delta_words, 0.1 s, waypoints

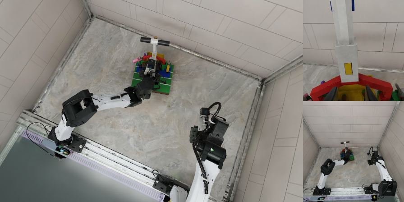R 212 824 88, 3 91 42, -100 0 7, 24. L 10 829 427, 22 9 97, 97 7 -22, 33. Camera 1012, 0 97 26, 100 0 0

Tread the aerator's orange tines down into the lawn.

R left 1 tipaway 0 close 1 L left 3 up 31 near 17 cw 8 tipright 1 close 16
